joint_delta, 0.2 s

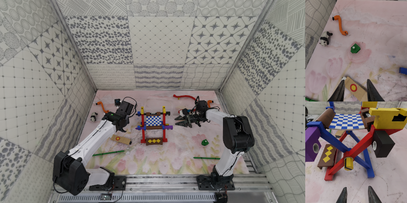R joints 6 106 65 -33 -68 -76, 339 -113 115, 1 93 -37, 100 0 3, 33. L joints -25 76 64 -49 -34 -29, 320 266 189, 59 33 -74, 29 -94 -19, 35. Camera -118 57 881, 64 -1 -77, 0 -100 0

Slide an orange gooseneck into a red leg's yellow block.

R478506529438543506501 L559548530521575560501
